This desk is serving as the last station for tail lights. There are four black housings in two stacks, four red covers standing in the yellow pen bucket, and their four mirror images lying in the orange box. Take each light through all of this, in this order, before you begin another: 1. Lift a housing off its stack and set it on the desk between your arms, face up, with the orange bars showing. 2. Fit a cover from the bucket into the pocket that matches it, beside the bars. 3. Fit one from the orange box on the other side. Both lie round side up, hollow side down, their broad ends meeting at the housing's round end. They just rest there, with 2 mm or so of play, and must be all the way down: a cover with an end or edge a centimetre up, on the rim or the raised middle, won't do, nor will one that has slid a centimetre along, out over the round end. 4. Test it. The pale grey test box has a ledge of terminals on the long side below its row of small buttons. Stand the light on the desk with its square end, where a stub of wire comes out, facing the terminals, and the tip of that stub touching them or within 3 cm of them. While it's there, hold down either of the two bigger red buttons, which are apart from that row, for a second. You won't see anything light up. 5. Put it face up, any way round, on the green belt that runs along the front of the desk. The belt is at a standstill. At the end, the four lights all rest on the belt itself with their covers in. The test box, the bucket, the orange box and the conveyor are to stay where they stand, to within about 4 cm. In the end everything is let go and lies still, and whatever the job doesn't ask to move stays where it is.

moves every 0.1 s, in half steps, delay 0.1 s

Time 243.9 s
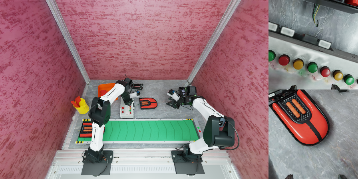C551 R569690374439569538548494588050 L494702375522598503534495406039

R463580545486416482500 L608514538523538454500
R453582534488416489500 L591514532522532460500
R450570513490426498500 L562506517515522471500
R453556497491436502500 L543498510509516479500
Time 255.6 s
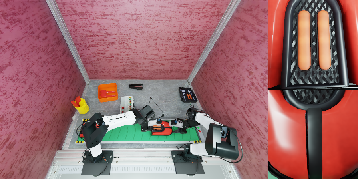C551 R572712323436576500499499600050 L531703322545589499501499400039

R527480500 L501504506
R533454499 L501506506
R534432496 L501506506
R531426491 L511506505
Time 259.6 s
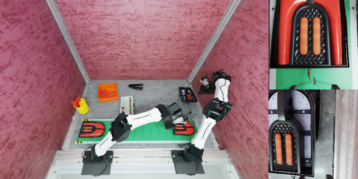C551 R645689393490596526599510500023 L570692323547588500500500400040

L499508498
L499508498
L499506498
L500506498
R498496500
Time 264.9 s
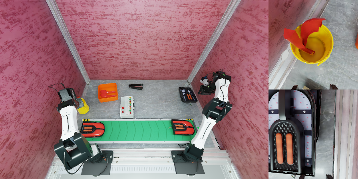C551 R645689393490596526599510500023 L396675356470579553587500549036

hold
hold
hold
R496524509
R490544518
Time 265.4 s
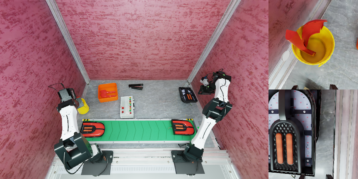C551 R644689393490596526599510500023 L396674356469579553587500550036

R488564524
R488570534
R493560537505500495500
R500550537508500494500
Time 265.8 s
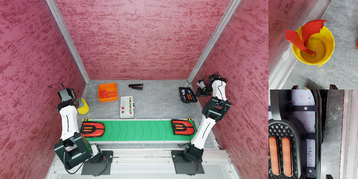C551 R641700394487597522599513500023 L396674356469579553587500550036

R504540534508500494500
R506542528505502495500
R505532522503502497490
R505528515503502497490
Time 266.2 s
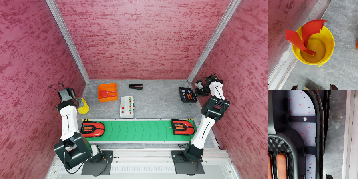C551 R641703397489596526599511501021 L396674356469579553587500550036

R504524511500500498494
R503524507
R503518507
R503518507
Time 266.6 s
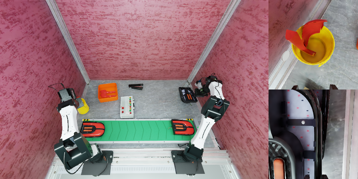C551 R642704398489596527599511500013 L396674356469579553587500550036

R503518507
R500518502
R500518500496500499487
R500518498496500499487
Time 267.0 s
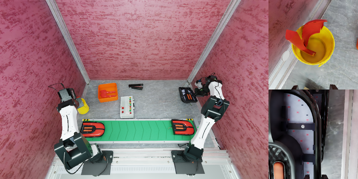C551 R642704399491596528600509501004 L396674356469579553587500550036

R499518496
R499518496
R497516495
R497500493
R498482491
R494464480
R492444473
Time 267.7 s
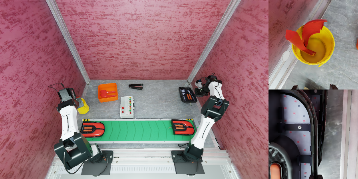C551 R642704399491596528600509501004 L396674356469579553587500550035

R490430465
R487418458
R488416464
R490418471
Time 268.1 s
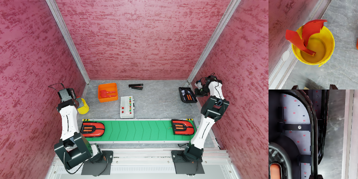C551 R641704396489597523599511500004 L396674356469579553587500550035

R495420485509500498498
R498420491511500496498
R499420494511500496498
R499420494511500496498
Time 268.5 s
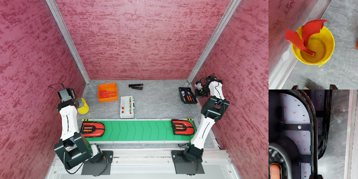C551 R640703394488597520599512499003 L396674356469579553587500550035

R502422499514500495498
R503434505515500495498
R503458507511500496498
R500486508506498499498
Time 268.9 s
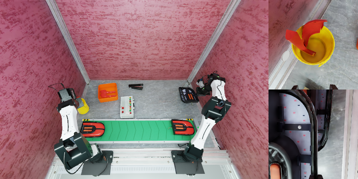C551 R640694393490596524600510500003 L396674356469579553587500550035

R499508506
R499516504
R499516504
R499516504
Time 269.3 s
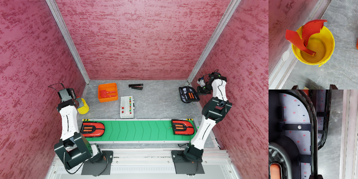C551 R640692393491596526600509501003 L396674356469579553587500550035

R499516504
R499516504
R501516502
R501516502
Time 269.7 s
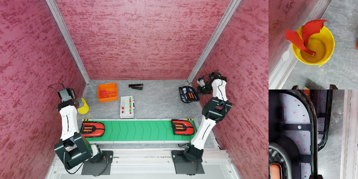C551 R639691394491596527600510501003 L396674356469579553587500550035

R500514500
R500512498
R500506498
hold
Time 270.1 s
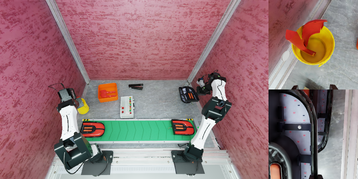C551 R639693394490596526599510501003 L396674356469579553587500550035

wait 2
R474498498496508501498
R447496498493514503498
R411492494488526506498
R381474493489534504498
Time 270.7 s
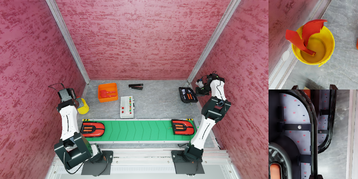C551 R634698393487597520599514495003 L396674356470579553587500550035

R367454489492544498498
R370440486495552495498
R379444480496560493498
R384456477494566492498
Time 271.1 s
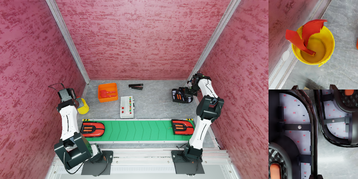C551 R612698391487598514597515481004 L396674356470579553587500550035

R387472472492568492498
R386478471494570490498
R387478472497572487498
R389476474501574486498
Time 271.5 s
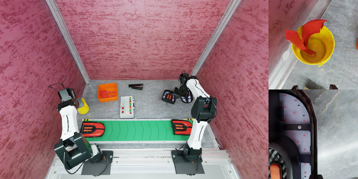C551 R590699386492599507589510455004 L396674356470579553587500550035

R390476476506576485498
R392480477508576483498
R394484479512576482498
R393488481514576483498
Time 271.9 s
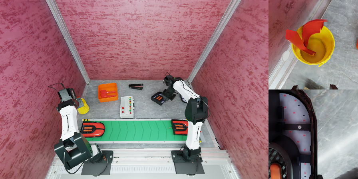C551 R568700381498600504572504431004 L396674356470579553587500550035

R395498484516576483498
R396506490518574484498
R397514494520572484498
R399518495524570485498
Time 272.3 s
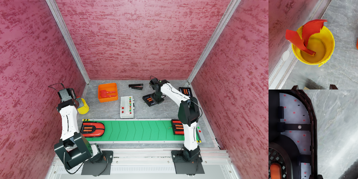C551 R546703376504600506550503413004 L396674356470579553587500550035

R427526497524558485498
R454532506522548487498
R488534516519534488498
R511536525517524488498
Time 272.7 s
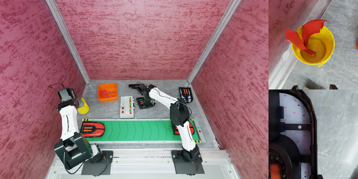C551 R530710371508599508530505405004 L396674356470579553587500550035

R523528526517514488498
R526530522515510487498
R530524521513508487498
R533514524512508484498
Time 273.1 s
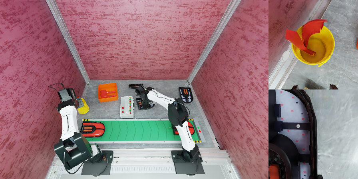C551 R528714371508599510525508403004 L396674356470579553587500550035

R536512523510508484498
R536512523510508484498
R536512523510508484498
R536512523510508484498
R536512523510508484498
R536512523510508484498
R536504523510508484498
R536494523510508484498
R536486523510508484498
R536478523510508484498
R535478525512508484498
R532478522509506486498
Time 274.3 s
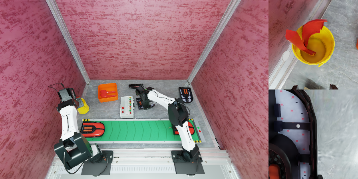C551 R529714372508599511523509403004 L396674356470579553587500550035

R523478514509502486498
R514478509507500487498
R513484507507500487498
R513490507509500490498
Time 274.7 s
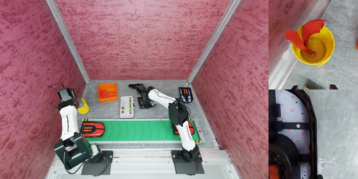C551 R531714374510599512522509403003 L396674356470579553587500550035

R513496505507500489498
R511502505506500491498
R509508504506500491498
R509510504506500493498
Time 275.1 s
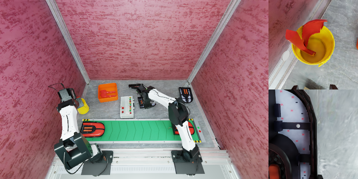C551 R531714374511599512522510403003 L396674356470579553587500550035

R510508502506500493498
R512508503504500491498
R512508501504500491498
R512508501504500491498
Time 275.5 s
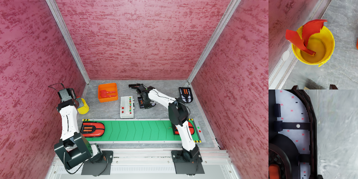C551 R531714374511599513522510403003 L396674356470579553587500550035

R512508503504500491498
R512508501504500491498
R512508501504500493498
R512508501504500493498
R512508501502502492498
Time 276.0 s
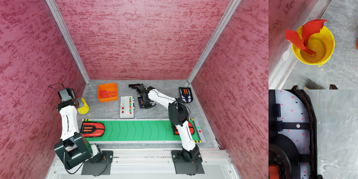C551 R531714374512598513522511403003 L396674356470579553587500550035

R510508500502500492498
R510506500502500492498
R510506502504500493514
R510506502504502493514
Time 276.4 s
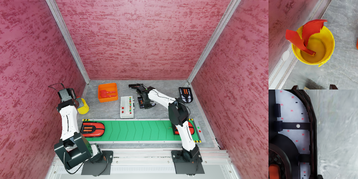C551 R531714374512598514522511403004 L396674356470579553587500550035

R508504502501500494511
hold
R499498496
R497496495
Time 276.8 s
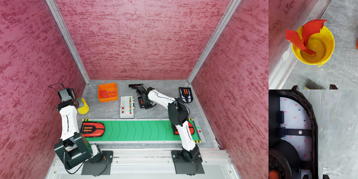C551 R533715375516597516522513403016 L396674356470579553587500550035

R497478493
R497460493
R496438491
R495424486
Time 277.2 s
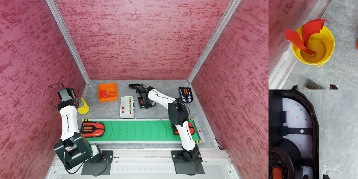C551 R533713376516597516522512403016 L396674356470579553587500550035

R496422481
R495426476
R498446475
R499466477
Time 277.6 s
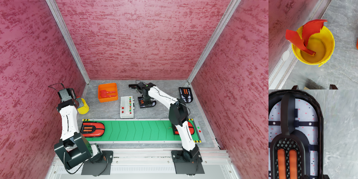C551 R532703376515597516522513403016 L396674356470579553587500550035

R503480480
R501482486
R498482489
R498482489
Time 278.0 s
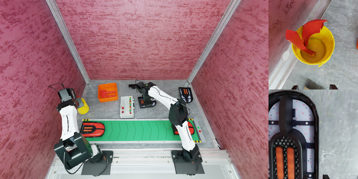C551 R532702374517598514522511403016 L396674356470579553587500550035

R496482491
R496482493
R495482497
R496484499
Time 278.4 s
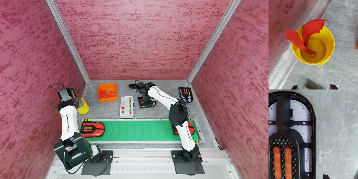C551 R532702373517598514522510403016 L396674356470579553587500550035

R498490500
R498496501
hold
hold
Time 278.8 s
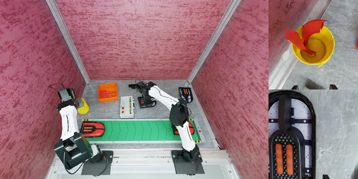C551 R532700373516598514522511403016 L396674356470579553587500550035

hold
L497500503492508506500
L492500506485516513500
L487500511475530521500
L485504511465538525500
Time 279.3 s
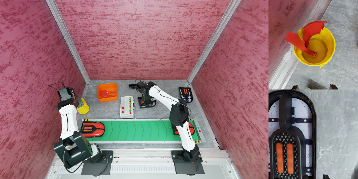C551 R532700373515598515522511403016 L394674358469580551589505546035

L483508510456548531500
L484510509451556534500
L486512507445564534500
L486514505441568533500
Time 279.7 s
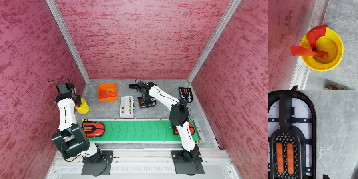C551 R532700373515598515522511403016 L390673361467585542594526521035

L486516505439572533500
L489520504437574531500
L492522500436574528500
L492522500437576524500
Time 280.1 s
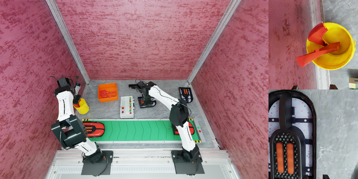C551 R532700373515598515522511403016 L387674364466589532591540486035

L492522498435576522500
L493522496436576520500
L495524495434578518500
L495526495433578513500
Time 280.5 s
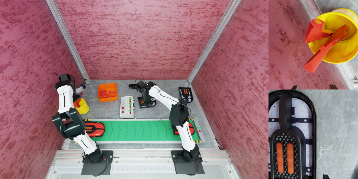C551 R532700373515598515522511403016 L384675367464591519574540446035

L496528493434576511500
L496528491434576509500
L501528488437570506500
L503524488442564503500
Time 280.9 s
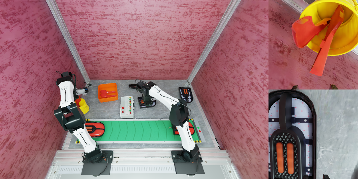C551 R532700373515598515522511403016 L381678369462592506542523413035

L505522487451554501500
L506522483455548500500
L508520481466534498500
L510516484474522496500
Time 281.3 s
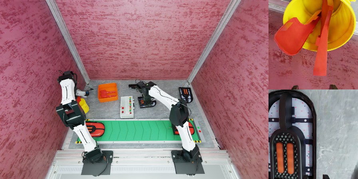C551 R532700373515598515522511403016 L380679370460592500523510403035

L511516486481512495500
L511514488484508496500
L511516488486506497500
L513516489486504497500
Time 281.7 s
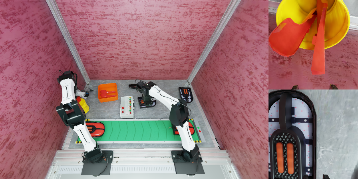C551 R532700373515598515522511403016 L380679369460592498517505402035

L511516490489504495500
L508512494493502496500
L503506495
hold
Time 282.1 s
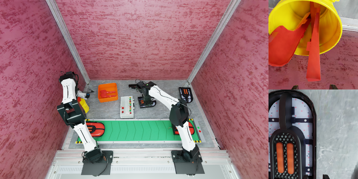C551 R532700373515598515522511403016 L382681368461592494516500401035

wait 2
L493520496498496500500
L487540495496494499500
L481552495498494500500
L475556500
